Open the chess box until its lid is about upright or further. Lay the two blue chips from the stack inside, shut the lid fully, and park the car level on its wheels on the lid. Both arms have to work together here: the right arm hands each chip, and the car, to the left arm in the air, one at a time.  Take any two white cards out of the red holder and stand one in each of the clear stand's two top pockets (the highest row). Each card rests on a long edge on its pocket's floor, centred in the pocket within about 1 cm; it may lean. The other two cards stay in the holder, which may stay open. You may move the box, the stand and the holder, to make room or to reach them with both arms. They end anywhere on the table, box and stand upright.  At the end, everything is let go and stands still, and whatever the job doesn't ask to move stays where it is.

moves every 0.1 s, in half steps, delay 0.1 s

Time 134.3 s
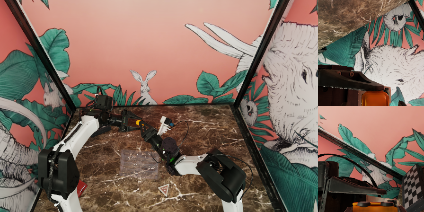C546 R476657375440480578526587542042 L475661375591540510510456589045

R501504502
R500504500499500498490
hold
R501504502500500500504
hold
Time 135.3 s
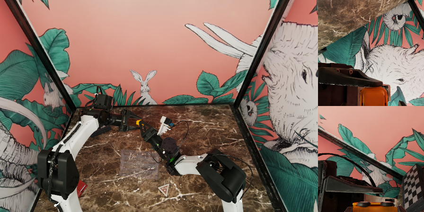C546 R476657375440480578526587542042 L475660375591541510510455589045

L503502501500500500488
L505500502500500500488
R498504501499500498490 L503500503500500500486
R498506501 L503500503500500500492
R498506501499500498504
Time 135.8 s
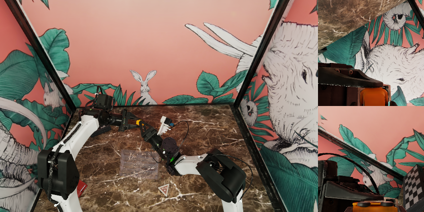C546 R477657375441480578526587542042 L476660375591540510510455589027

R500506500 L501504502
R501506502 L501504502
R500506500499500498490 L501504502
R498506501 L501504502497498499492
R498506501499500498504 L501504502497498499492
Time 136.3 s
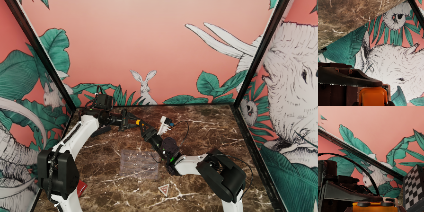C546 R477657375441480578526587542042 L476660375591540510510455589025

R498506501 L501504502500498500494
R498506501 L499504503500498500494
R498506501499500498490 L501504502500498500494
R498506501 L499504503500498500504
R498504501499500498504 L499504503
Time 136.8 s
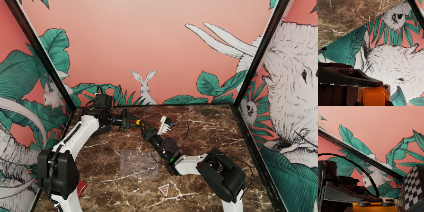C546 R477657376441480578526587542042 L476660375591540510510455589024

hold
hold
R497500499500500500490
hold
R497500499500500500504
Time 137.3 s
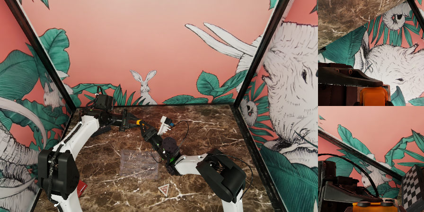C546 R477657376441480578527587542042 L476660375591540510510455589024

R499500498500500500517
R499500498500500500517
R499500498500500500511
L500498494
L502498493
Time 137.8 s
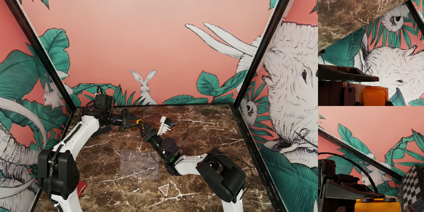C546 R476657375441480578527586542057 L476661376590541512509454588024

L502496493
L502498493
L500498494
R517508477 L500498494
R533516453 L500496494
R541516444498500501500 L500496496
R523498448490500495500 L501492497
R504484460482500492500 L501492497
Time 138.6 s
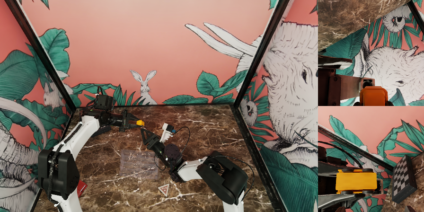C546 R480666368438488578531587538057 L476661375590541511510456589024

R490488468476500488500 L473484495
R487514473469502482500 L443476496
R487532483471504479500 L430470495
R485540482467504474500 L426484509517500511500
R483536477466504472500 L437508515525502520500
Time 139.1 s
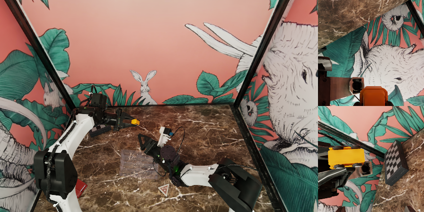C546 R475670362436508577541588525057 L467657375590541513508454588024

R483532468465506470500 L446534522531504531500
R486532464466506468500 L445550536536502538500
R492540462467508463530 L441562546538500543500
R496546461468508461530 L436568552539500545500
R501546459469510458516 L434572557537500548500
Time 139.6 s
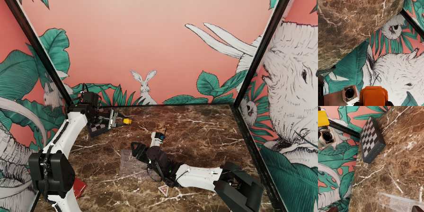C546 R469678354440536571559580509086 L458660378583552521519439577024

R504546456470510456500 L431574560537500548500
R509550456473510452500 L430576563536502550500
R513560455476510449500 L427576562537502552500
R520572452477510445500 L425578561535502553500
R524572450480510441500 L423576561533504554500
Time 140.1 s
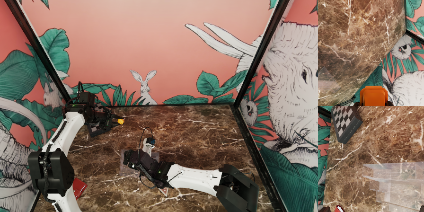C546 R464685344452561564578563499087 L448668385569565532537430561024

R528562451482510442500 L420578560531504554500
R530554454487510443500 L420580560530504557500
R536550454491510442500 L418578559528504558500
R539548455494508440500 L417578557526504558500
R542546454498508439500 L412576557525506559500
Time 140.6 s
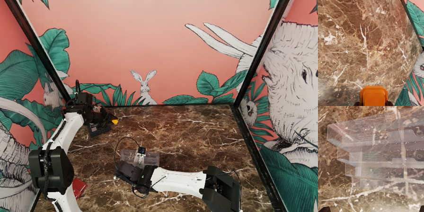C546 R462696333474578557594535495087 L438676392551574543558433546024

R545542455501506440500 L412576555523506560500
R546540457503506439500 L410574556521506561500
R549536460505504440500 L409574554518506564500
R545520478506506455500 L409572554516506565500
R545506494508506469500 L406570551514506565500
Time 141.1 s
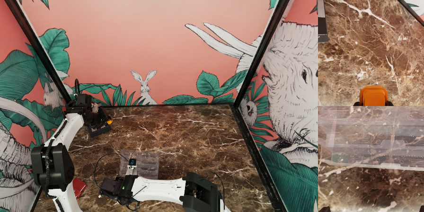C546 R463706322497584554600505498087 L426684399530581551579449535024

R540492508507508480500 L403568550513506563500
R530486512508508488500 L403566548512506564500
R525486514509506490500 L422554538508502548500
R522488513507506491500 L427552534505502547500
R517490511506506493500 L431548533503502546500
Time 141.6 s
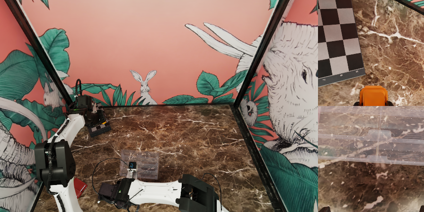C546 R466706322504583556600498496087 L415690405510582556592470527024

R509492507505504496500 L430550531502502544500
R506498504 L442546526501498536500
R503502503 L443538526501498532500
L447532524501498530500
L449534524500498528500
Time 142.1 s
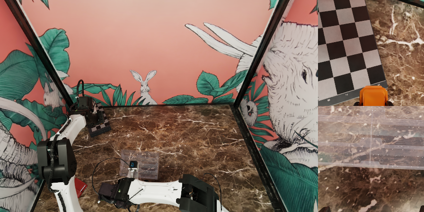C546 R467704323506581558600497495087 L409694407499582557596485523024

L451534523500498528500
L452528525502496527500
L452524525504496526500
L452524525503496525500
L457526523501496521500
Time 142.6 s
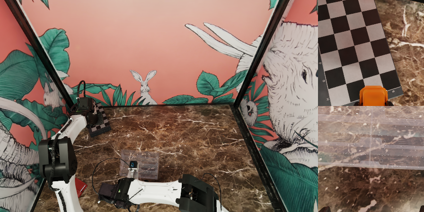C546 R468705323506581558600496495087 L405696409492582557597495522024

L462526519502496516500
L468524518501496515500
L470520518502494512500
L472522515501494513500
L472522515500494511500
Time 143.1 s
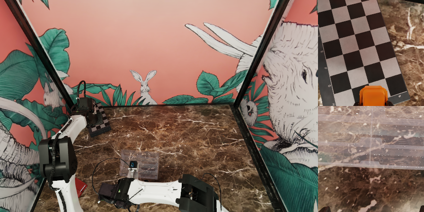C546 R467705323506581558600496495087 L404697410489581557598498522024

L476520511499494509500
L482508509500496506500
L490492508504498505500
L497484510
L500488506
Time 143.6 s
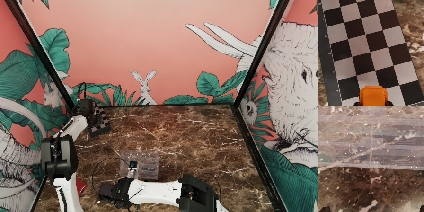C546 R467705323506581558600497495087 L400700411484581556597502524024

L503494501
L504498499
L503500497
L503500497
L503500497
L503500497
L503500497
L503500497
L503500497
L503500497
hold
R501526515500504500500 L501518502
R501550532500506500500 L498536507
R502562538499508498500 L497546508
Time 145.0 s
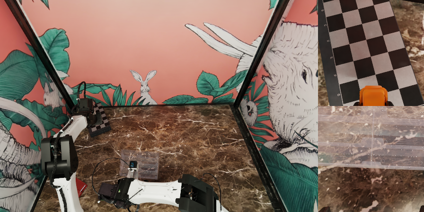C546 R467707324506581558600497494087 L400700412484580558597502524024

R503566548500506500500 L495560510
R498560552 L495574510
R498538556 L494574507
R496520562 L494564502
R496504562500494504500 L494544502
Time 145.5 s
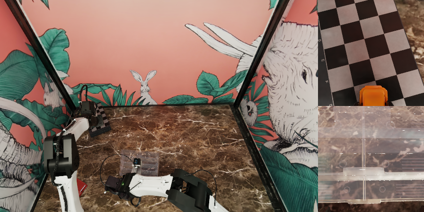C546 R469719335510581557599495489087 L400707413484580557597503524024

R497498561499492503500 L494530502
R497498561501486502500 L494526502
R497498561501484502500 L496528500
R496498562501482502500 L495530498496498500520
R495498560501480502500 L495530498495498498520
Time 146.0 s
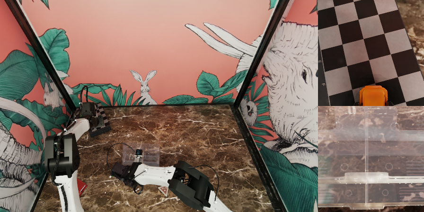C546 R470719347507582557600496495087 L400708414484579559597502524031

R497498561501480502500 L496528495495500498513
R496498562501480502500 L497520497
R494498541498484501500 L503482484
R491498523499488503500 L509448473
R488498507501492502500 L511436468
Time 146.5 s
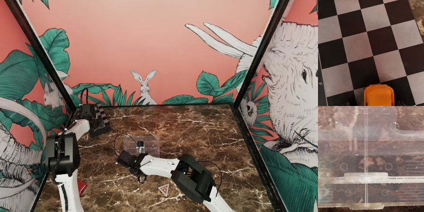C546 R472719356503582557600495503087 L399712412484581556597503524043

R487492483501494502500 L512410465
R489488466 L512386470
R492484452 L514376469
R496470433 L512400476
R495456420 L512426487
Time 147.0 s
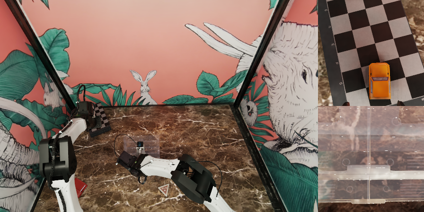C546 R471719353502581558600495504087 L400700406484582555597503524043

R499448423 L511448494
R500442442500500506500 L511458496
R501438459504504509500 L510456498
R501442470504504509500 L509454501507500502500
R500448472503504507500 L505454502509500501500
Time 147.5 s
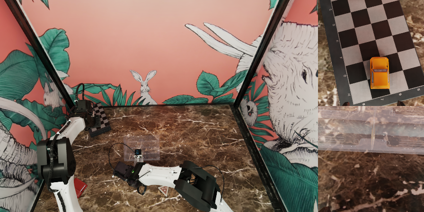C546 R472715341502583556600494506087 L400698405484583554597503524043

R500452477505502507500 L504458505509500501500
R499454479505502507500 L504474505
R497452482505502507500 L505496502
R497452482505502509500 L504510499
R497450482507502508500 L504512499
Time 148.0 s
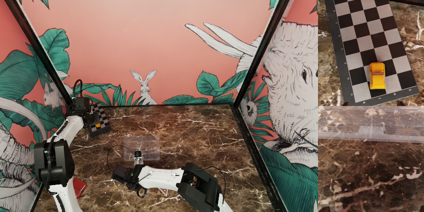C546 R472713337503583555600493506087 L400691406484580558597502524043

R496452489507502508500 L501512497
R497456493507502508500 L501512497
R497460499507502506500 L499512498
R498460501507502508500 L499512498
R496460500507502508500 L499512498
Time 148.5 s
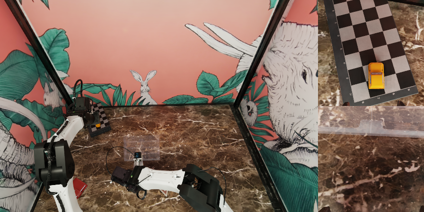C546 R472712336502584555600493506087 L401691406484580558597502524043

R496460500507502508500 L499512498
R496466500507502506500 L499512498
R498478501506500504500 L499512498
R498492501 L499510498
L499510498
